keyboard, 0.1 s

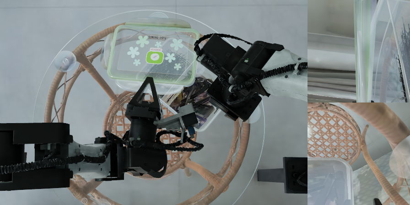R 154 827 151, -9 98 -16, 79 -3 -61, 23. L -14 777 199, 14 6 99, 15 99 -8, 10. Camera 854, -1 98 20, 100 1 0

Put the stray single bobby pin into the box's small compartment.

R> x1 L> x10
